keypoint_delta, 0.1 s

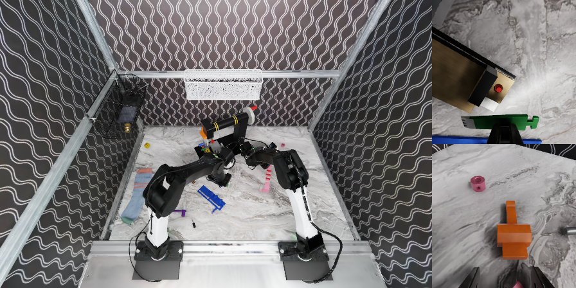R 321 880 601, 77 49 41, 49 -4 -87, 47. L 29 840 424, 18 98 11, 85 -10 -52, 9. Camera 900, 0 78 63, 100 0 0

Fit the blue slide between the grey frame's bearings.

R480484487478514506486514522 L481484505533481541551480536
